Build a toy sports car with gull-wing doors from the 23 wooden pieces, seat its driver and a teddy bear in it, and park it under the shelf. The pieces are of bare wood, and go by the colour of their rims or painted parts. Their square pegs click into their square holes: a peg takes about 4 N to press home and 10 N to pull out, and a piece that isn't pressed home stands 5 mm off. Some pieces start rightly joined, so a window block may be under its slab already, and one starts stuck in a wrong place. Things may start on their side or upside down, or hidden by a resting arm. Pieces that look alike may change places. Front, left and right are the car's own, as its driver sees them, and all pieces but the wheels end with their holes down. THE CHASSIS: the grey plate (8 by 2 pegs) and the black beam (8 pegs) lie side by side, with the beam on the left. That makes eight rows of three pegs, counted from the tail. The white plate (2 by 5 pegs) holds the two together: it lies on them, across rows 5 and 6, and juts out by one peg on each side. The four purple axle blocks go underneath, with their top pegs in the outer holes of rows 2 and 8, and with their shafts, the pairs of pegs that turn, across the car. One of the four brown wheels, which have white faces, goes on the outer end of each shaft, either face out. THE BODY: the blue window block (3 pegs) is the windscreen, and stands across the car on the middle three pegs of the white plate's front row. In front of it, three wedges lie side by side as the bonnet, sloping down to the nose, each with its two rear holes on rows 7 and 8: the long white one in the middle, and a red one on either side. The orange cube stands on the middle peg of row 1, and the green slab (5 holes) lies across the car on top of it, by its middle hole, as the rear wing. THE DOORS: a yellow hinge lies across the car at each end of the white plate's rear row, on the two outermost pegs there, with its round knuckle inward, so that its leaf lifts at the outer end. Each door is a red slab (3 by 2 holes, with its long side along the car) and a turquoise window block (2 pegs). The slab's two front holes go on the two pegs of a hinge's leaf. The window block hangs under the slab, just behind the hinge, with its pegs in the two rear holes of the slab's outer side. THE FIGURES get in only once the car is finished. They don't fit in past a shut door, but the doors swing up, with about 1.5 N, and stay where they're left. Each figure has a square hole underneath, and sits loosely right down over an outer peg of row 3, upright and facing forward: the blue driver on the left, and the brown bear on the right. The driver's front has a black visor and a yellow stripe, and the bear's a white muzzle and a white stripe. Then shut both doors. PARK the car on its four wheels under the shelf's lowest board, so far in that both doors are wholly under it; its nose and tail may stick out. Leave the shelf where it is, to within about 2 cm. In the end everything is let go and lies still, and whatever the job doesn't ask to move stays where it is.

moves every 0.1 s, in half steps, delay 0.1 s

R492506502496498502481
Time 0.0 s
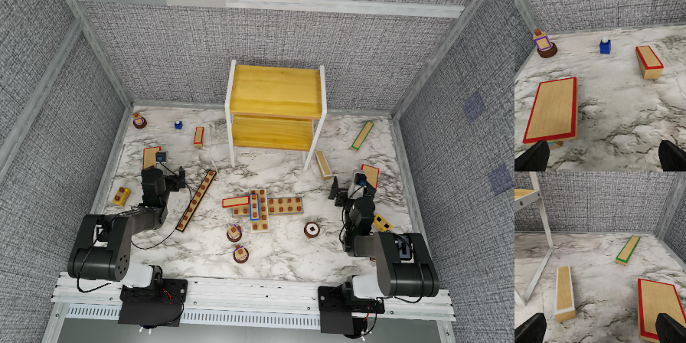C562 R585721361512522597599495489093 L427728375492544589599510504093

R484512507490496503481
R461524512476490505491
R439530517466484508500
R416530509455480511500
R403540491441478511500
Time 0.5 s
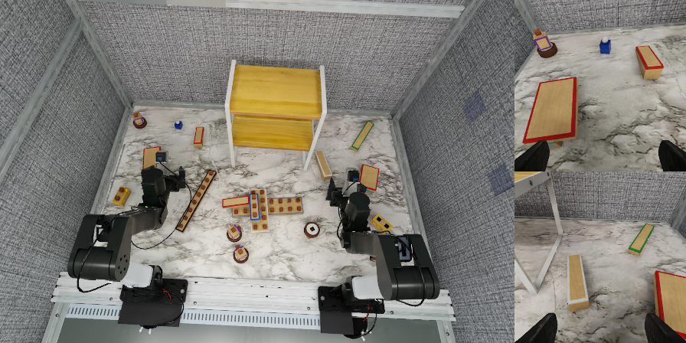C562 R578725363505533594600496496074 L427728375492544589599510504093

R402546459428478510500
R406548433420478506500
R420540398416482501500
R429530374414482497500
R447512343413484491500
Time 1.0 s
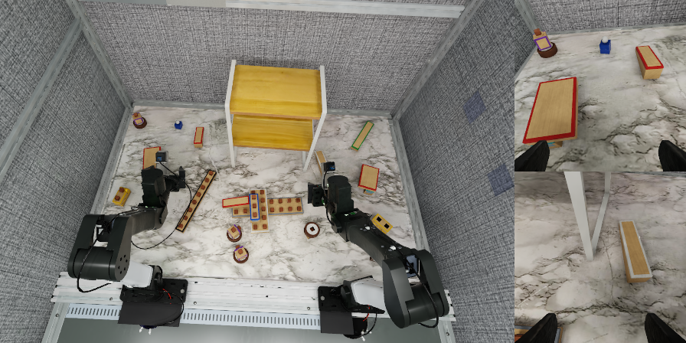C562 R558727357489565575599501514074 L427728375492544589599510504093

R464498322413486485500
R490486312419488480500
R508480311423490478500
R524502348439496479500
R526520386453498483500
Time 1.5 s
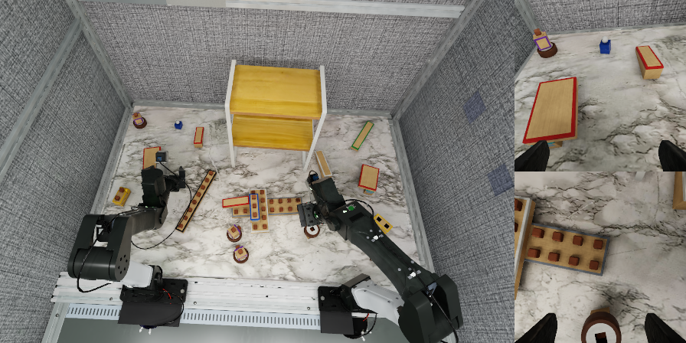C562 R549723330487591539597502526074 L427728375492544589599510504093

R522530429469502488500
R514526459482502493500
R509520473490502497500
R505512482492502498500
R503508486494502498500
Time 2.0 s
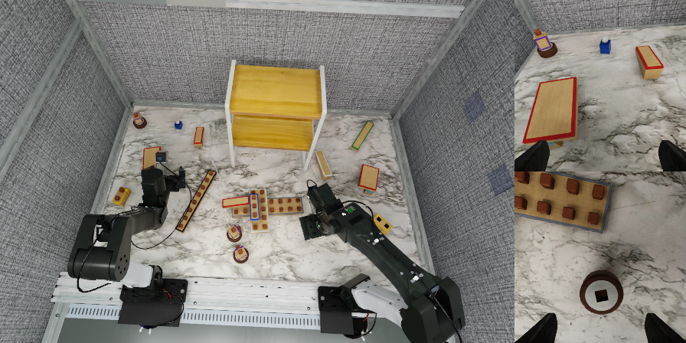C562 R552726321493596526597500526074 L427728375492544589599510504093

R501504488
R503504488
R501504488
R501504488
R501504488
R501504488
R501504488
R503504488
R503504490
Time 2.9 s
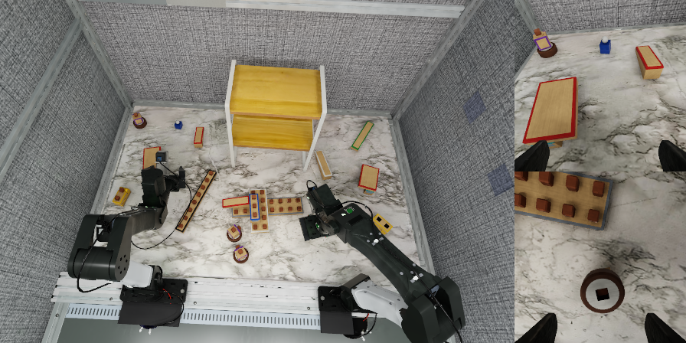C562 R552727320493596525597501525074 L427728375492544589599510504092

R504502492
R502502494
R502502496
R502502496
R502502496
R502502496
R502502496
R502502496
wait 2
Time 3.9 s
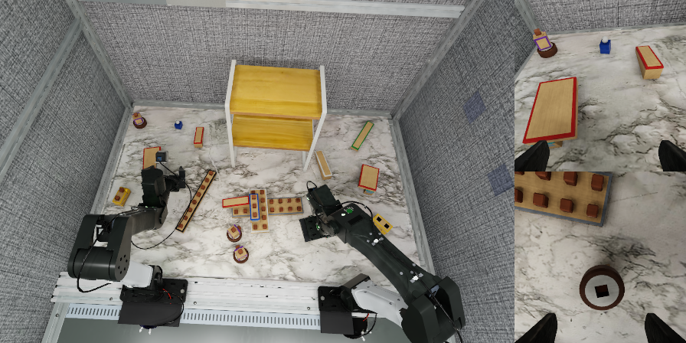C562 R552727319493597524597500525074 L427728375492544589599510504092

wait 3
R500512502
R500524504
R498542508
R497550516
R493552522
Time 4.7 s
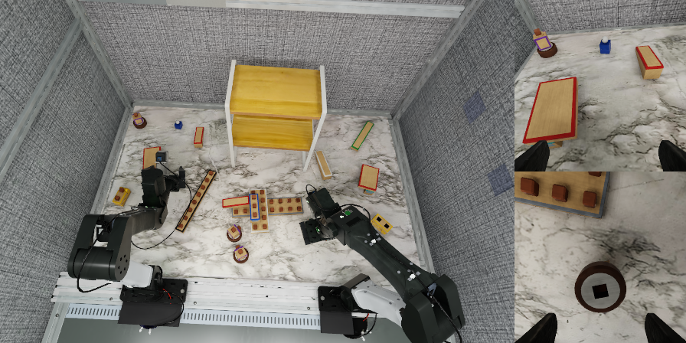C562 R553732317495597522597500525074 L427728375492544589599510504092

R491546527506500502500
R490532529508498504500
R489522527508498504500
R493510522508498504500
R495504518506500502500
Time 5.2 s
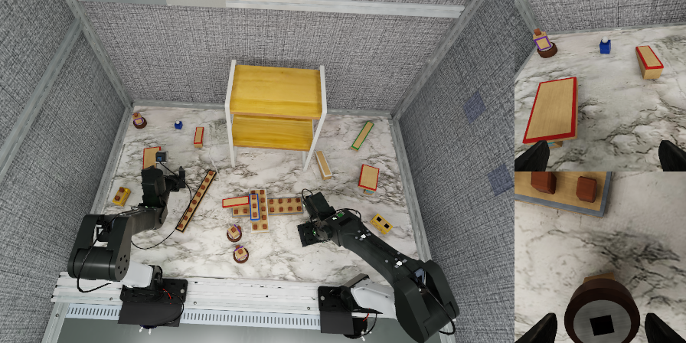C562 R552740319494598521597500525074 L427728375492544589599510504092

R497502514
R499502512
R501502510
R501500510
R501500510
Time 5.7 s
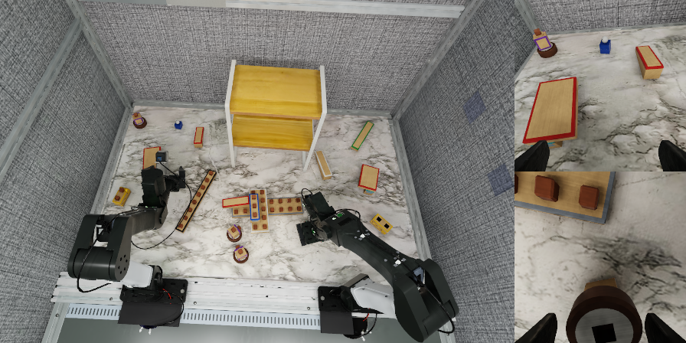C562 R552741319494597523597500525074 L427728375492544589599510504092

R501502510
R501500510
R501500510
R501500510
R501500510
R501500510
R501500510
R501500510
R500500508
R500498508
R500498506
R500498504
R500498504
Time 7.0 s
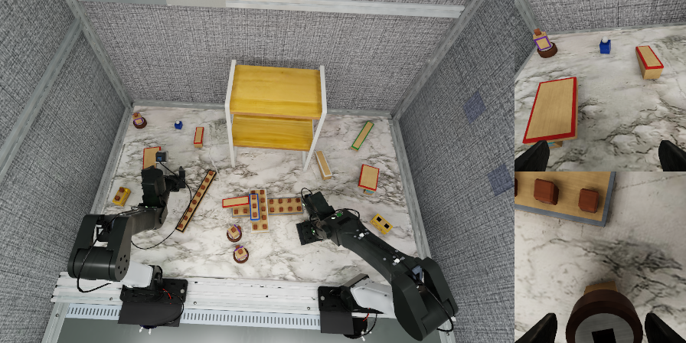C562 R552741320494597523597500525074 L427728375492544589599510504092

R502498504
R502498504
R500498504
R500498504
R500498504
R500498504502498500460
R500498504502498500460
R500498504502500500460
R500498504500500500460
R502498502500500500460
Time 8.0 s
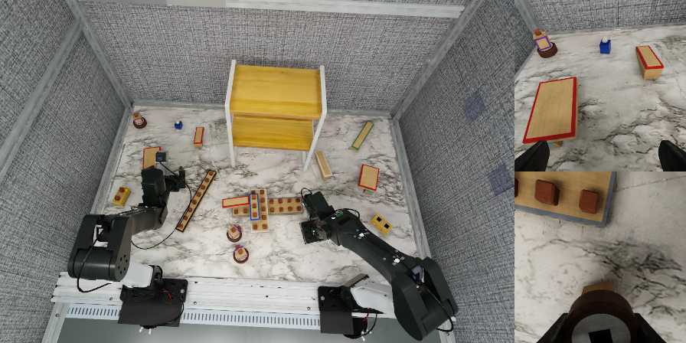C562 R552741320494597523597500526051 L427728375492544589599510504092

R500498504500500500460
hold
hold
hold
hold
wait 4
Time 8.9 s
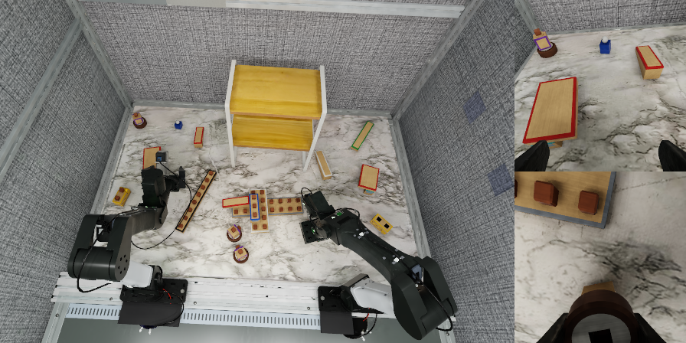C562 R552741320494597523597500526051 L427728375492544589599510504092

R500486500 L512496501502506498468
R500474500 L524492505504510496468
R492444504502504508490 L558480507508524492483
R486420509505508514490 L589468507511538487500
R459418522510528543490 L630450503517558483500
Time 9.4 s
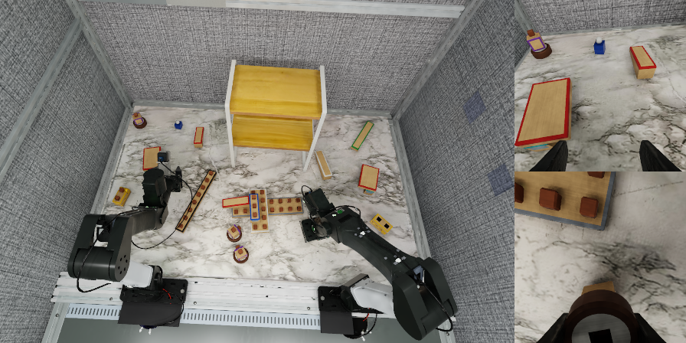C562 R551737322493597523597501525051 L430728375498544590600508499061

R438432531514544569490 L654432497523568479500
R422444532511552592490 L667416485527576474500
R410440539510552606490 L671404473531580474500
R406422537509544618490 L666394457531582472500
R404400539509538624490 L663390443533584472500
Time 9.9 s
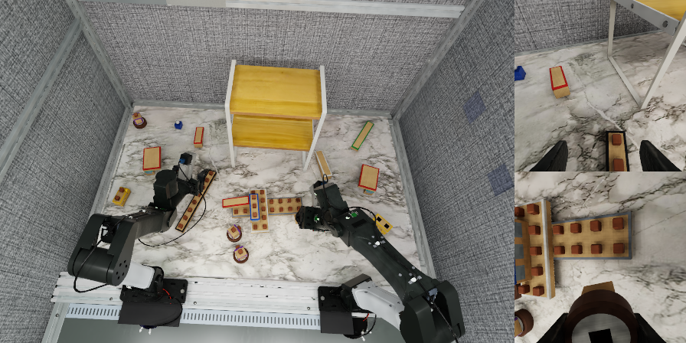C562 R542726328463585537592540500051 L458722371540536584591497458061

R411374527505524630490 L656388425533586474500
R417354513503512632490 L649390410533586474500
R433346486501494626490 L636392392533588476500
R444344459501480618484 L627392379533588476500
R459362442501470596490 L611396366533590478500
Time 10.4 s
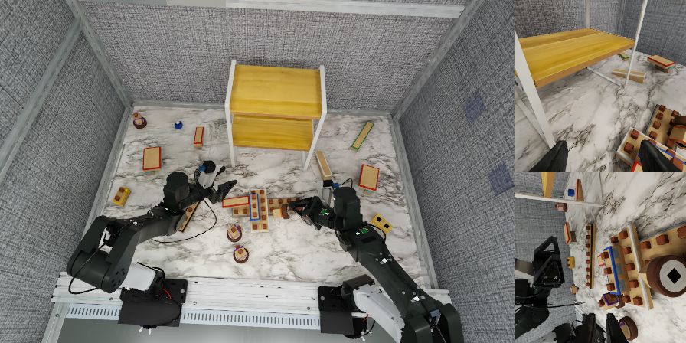C562 R531709332423542548540590485006 L486710356582518555557493418061

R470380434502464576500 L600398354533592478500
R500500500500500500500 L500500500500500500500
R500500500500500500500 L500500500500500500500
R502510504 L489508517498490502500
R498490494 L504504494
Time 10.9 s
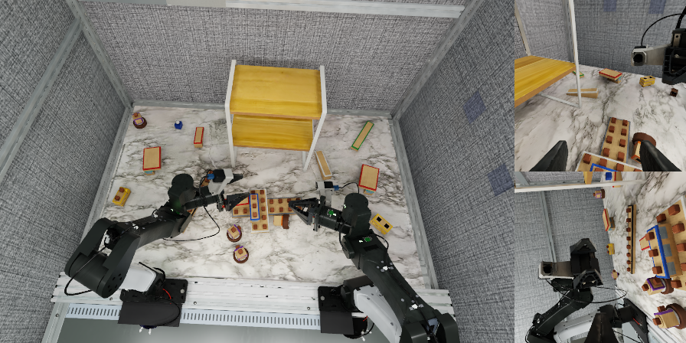C562 R528701329413522543516597483000 L497702345594508532532496405061

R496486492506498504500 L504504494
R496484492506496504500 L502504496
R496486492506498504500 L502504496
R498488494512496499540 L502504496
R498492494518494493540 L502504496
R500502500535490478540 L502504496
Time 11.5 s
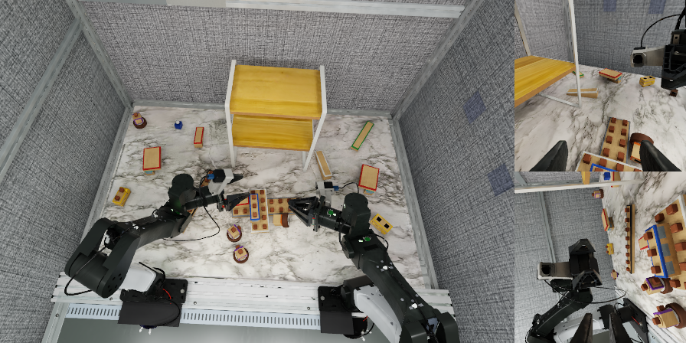C562 R529701329413522543517597483027 L497702345594508532532496405061

R502510502548486467535 L502504496
R506518508567480450527 L502504496
R509524512581474439510 L502504498
R513528511588466431500
R515532509592462429500
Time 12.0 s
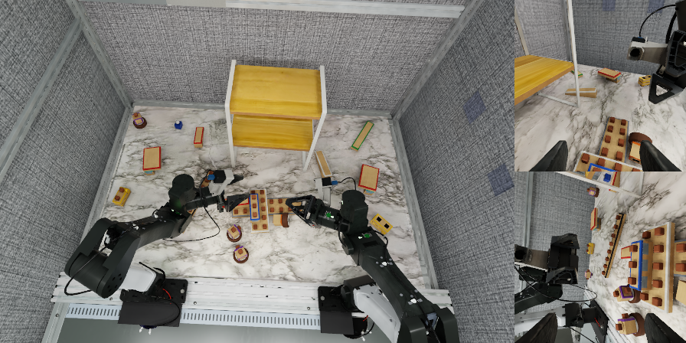C562 R530706330415531542540591514074 L497702344595509531532496405061

R516534505592456427500
R516536501590450427500
R516536499588444427500
R516534497586440429500
R516536491584434431500
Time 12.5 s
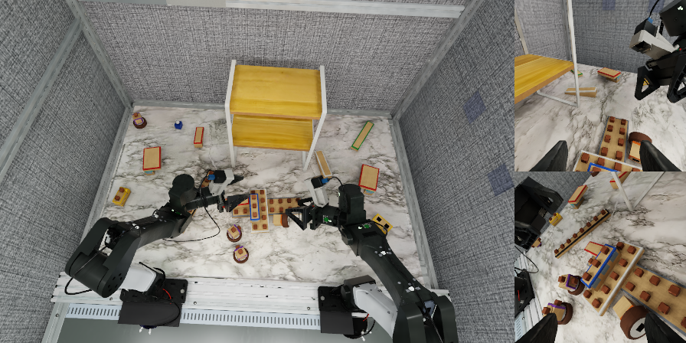C562 R533714331421547539559547565074 L497703344595509531532496405061

R517536487582430433500
R517536485579426436500
R517534483577422438500
R515532481569422444500
R513532481563424448500
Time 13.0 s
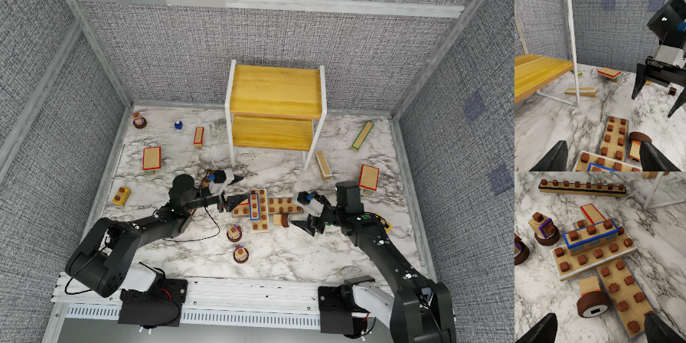C562 R536721330427561531532490594074 L497703344595509531532496405061

R503538486548442463500
R491542490533458474500
R488536493519474487500
R484530493512484493500
R490520493506490498500
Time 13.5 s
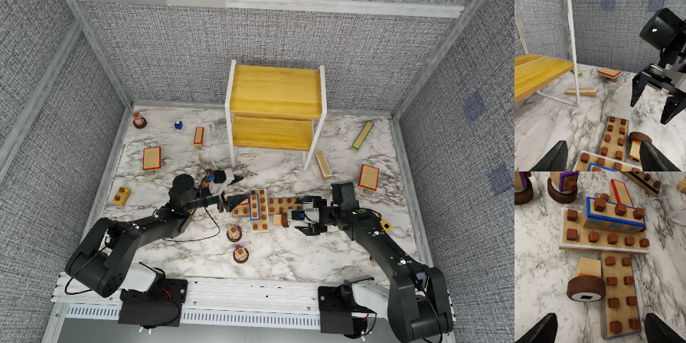C562 R537728330432568526500463593074 L497703344595509531532496405061

R490510493504494500500
R491506490
R493506488
R493506486
R493506484
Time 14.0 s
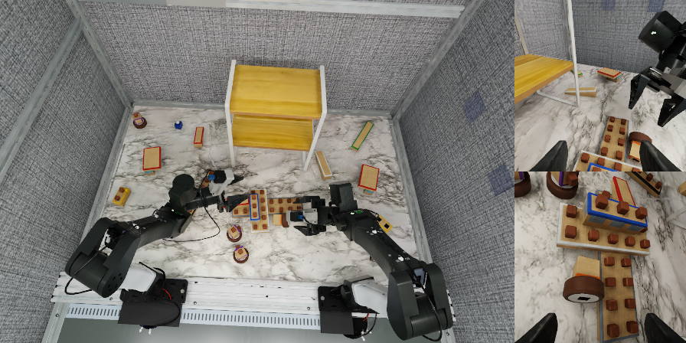C562 R537729331432568528497460592074 L497703344595509531532496405061

R493508484
R493508484
R493506484
R493508484
R493508484
R493508484
R493508484
R493508482
R493504486
R496500492
R498498494
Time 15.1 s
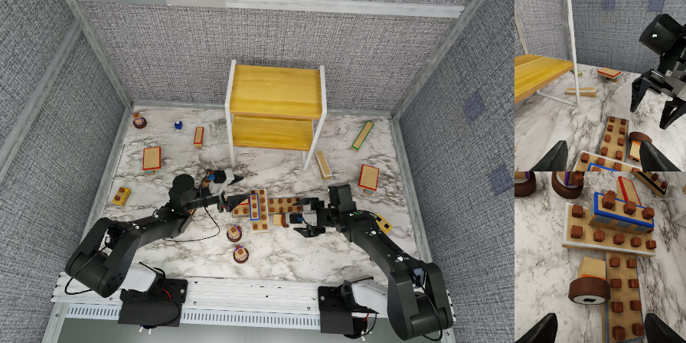C562 R536730330432569526496461592074 L497703344595509531532496405061

R498498496
R498496496
R498498494
R498496496
R498496496
R498498494
R498496496
R498498496
R492508498
R486520501
R478538505498500500500
R474548509498504498500
R475546513
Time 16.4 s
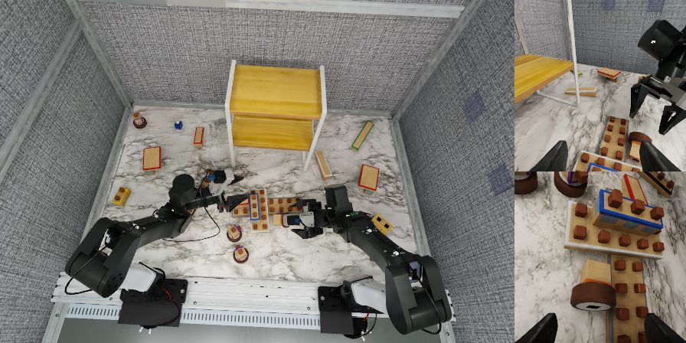C562 R534734329432569524495462592074 L497703344595509531532496405061

R477538517504506502500
R481526521504506504500
R485516519504504504500
R489504515504504504500
R492500508
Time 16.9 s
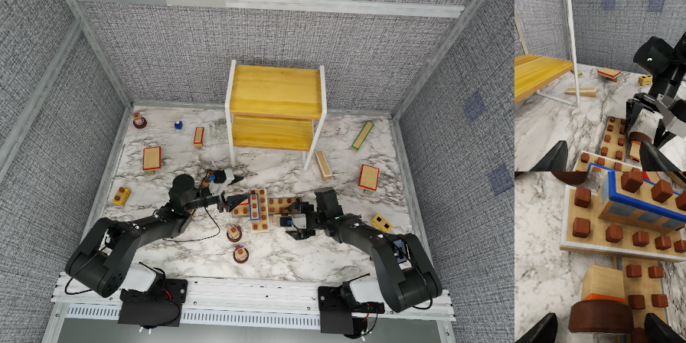C562 R531742331433570525495462593074 L497703344595509531532496405061

R496500504
hold
R498502498
R498504496
R498502496
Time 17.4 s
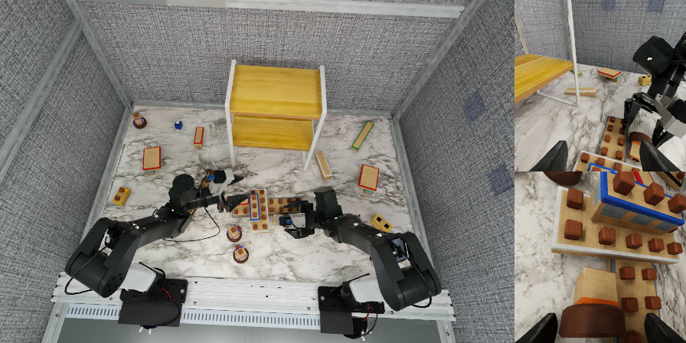C562 R530741332433569527496460592074 L497703344595509531532496405061

R500504496
R500504496
R500504496
R500502496
R500502496
R498502496
R500502496
R498502496
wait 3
R502506498
R506512496494502498500
R508516498494502496500
R508510498494502498500
R506506500
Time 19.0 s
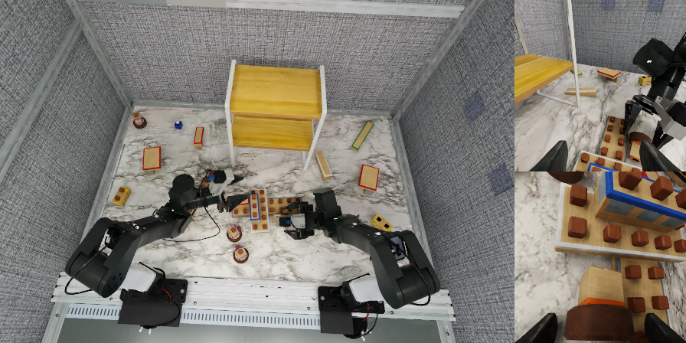C562 R530743331433570526496463593074 L497703344595509531532496405061

R504502500
R504502498
R504502500
R504502500
R504502500
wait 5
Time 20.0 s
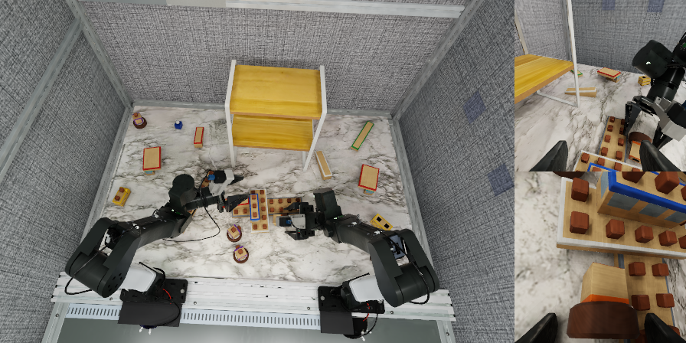C562 R531744331434570525497464593074 L497703344595509531532496405061

hold
R498496502
R498496502
R496496502
R496496502
R496496502
R498496502
R496496502
R496496502
R498496502
R498496502
R496496502
R496496502
R498496502
R498496502502500500460
R498496502502500500460
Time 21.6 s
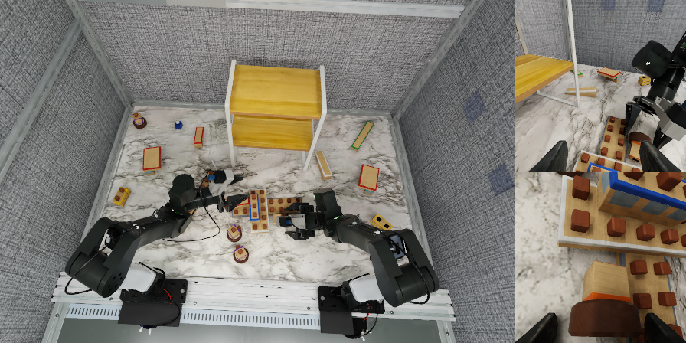C562 R531744331434571525497465593064 L497703344595509531532496405061

R498496502502500500460
R498496502502500500460
R498496502502500500460
R498496502502500500460
R500496502
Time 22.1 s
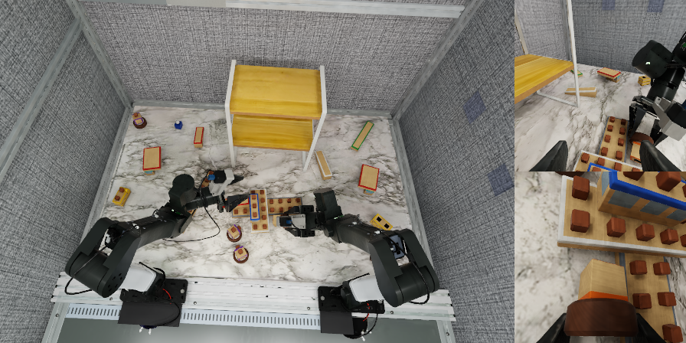C562 R531744331434571525497465593051 L497703344595509531532496405061

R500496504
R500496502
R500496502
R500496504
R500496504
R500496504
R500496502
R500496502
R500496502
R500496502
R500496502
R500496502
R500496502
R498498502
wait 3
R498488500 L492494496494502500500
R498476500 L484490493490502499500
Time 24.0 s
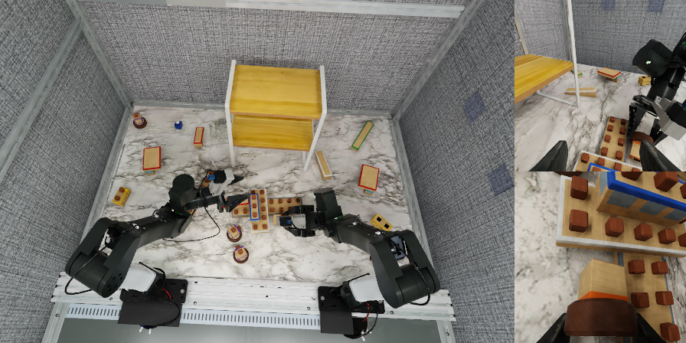C562 R531744331434571525497464593051 L497703344595509531531496405061

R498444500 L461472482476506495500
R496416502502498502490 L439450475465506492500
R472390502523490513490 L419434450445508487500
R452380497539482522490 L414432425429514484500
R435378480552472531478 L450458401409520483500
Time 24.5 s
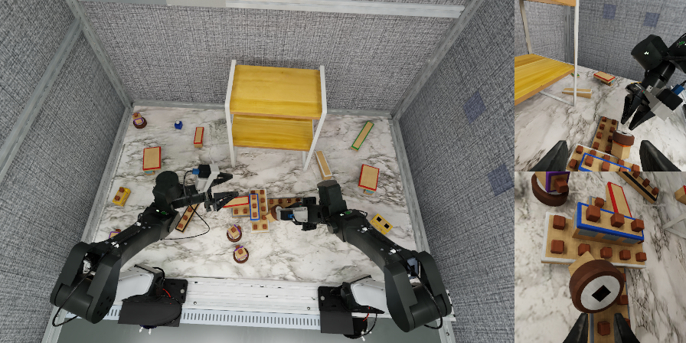C562 R529728334431565532497454589017 L487693340595507529530482406061

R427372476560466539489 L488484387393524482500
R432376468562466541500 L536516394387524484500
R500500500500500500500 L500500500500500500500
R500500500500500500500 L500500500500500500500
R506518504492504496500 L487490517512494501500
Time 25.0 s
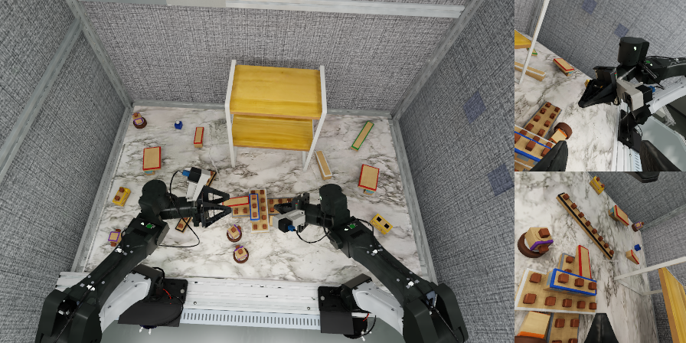C562 R519709330418543536495430571000 L485688326599507515517446417061

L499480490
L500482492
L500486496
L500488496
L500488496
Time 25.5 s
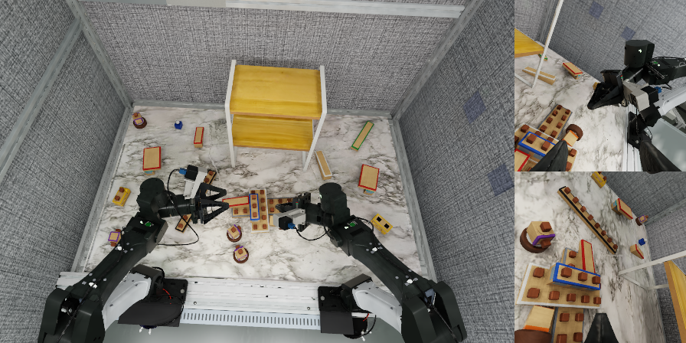C562 R520710331418544537495431572000 L485688327598507518519449416061

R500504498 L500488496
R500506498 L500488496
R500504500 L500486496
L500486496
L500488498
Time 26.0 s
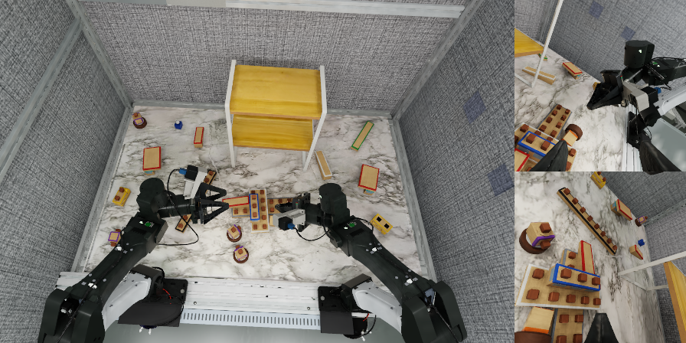C562 R520710331418544537495431572000 L484688327598507517518449416061

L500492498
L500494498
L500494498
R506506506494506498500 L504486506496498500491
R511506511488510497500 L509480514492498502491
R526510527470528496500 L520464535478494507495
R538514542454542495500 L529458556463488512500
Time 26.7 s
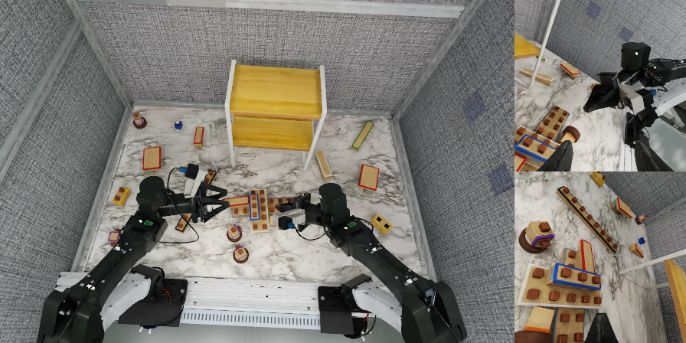C562 R520710331419545537497433574000 L486684327598507516517448416053

R559512559438564495500 L544476580439480523500
R578516564428578494500 L555502593420474534500
R595522553420590494500 L561546593405470549500
R604526540415594493500 L561580585399466560500
R611528524415600493500 L553616561398464574500
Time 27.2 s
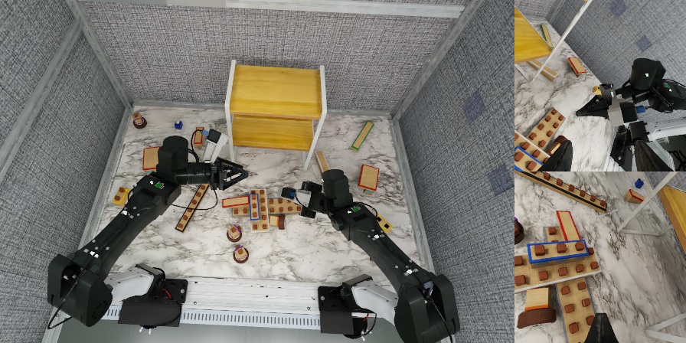C562 R531711342438562547529463588000 L498675343595527518532428439053

R617526514417604493500 L544636540402462582500
R622522495421606490500 L527650513409464593500
R627516485425610488500 L512658493415466601500
R623508471433604486500 L488660467424470610500
R618504463439600485500 L467660448430474618500
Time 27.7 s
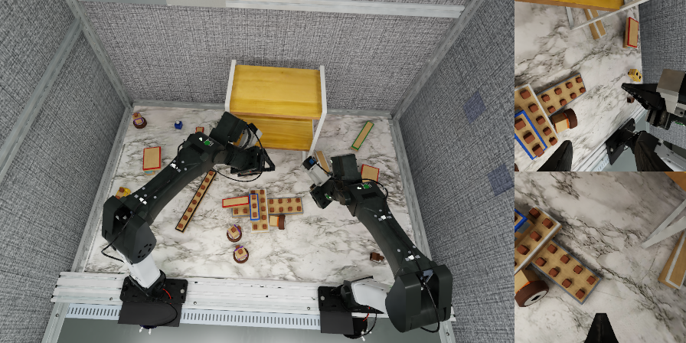C562 R551713347470585543579496561000 L514694352569573504572433484053

R600500456449584485500 L440646427441478619500
R584498457457572486500 L421628418448484617500
R558498463469550488500 L407600419459488596500
R542498470477534491500 L404576427466490574500
R529498478486520493500 L415552447477492551500
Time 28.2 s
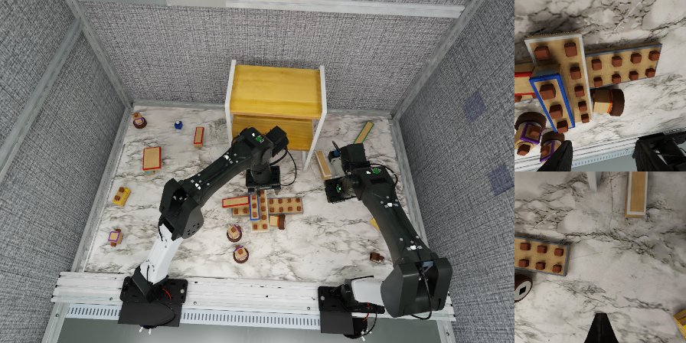C562 R566712343492595529598502521000 L514716342519596482598481502053

R521496487490512495500 L436540465484494535500
R516496493494508496500 L455522480489494525500
R514494495496504496500 L463512486493496518500
R512494497496504496500 L467508488495496516500
R512494497496502496500 L467508488493496516500
